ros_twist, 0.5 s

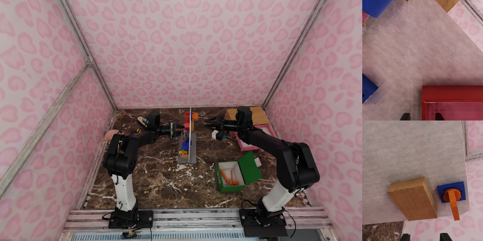R 392 -72 233, 26 95 -16, 32 7 94, 29. L 406 45 162, 13 -97 -19, 71 -4 70, 24. Camera -114 59 873, 64 1 -77, -1 -100 -2

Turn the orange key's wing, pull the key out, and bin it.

right_twist: {linear: {x: 0.030, y: 0.011, z: 0.011}, angular: {x: 0.08, y: -0.20, z: 0.20}}
right_gripper: {position: 0.028}
left_twist: {linear: {x: -0.002, y: 0.000, z: 0.003}, angular: {x: -0.01, y: -0.01, z: -0.01}}
left_gripper: {position: 0.025}
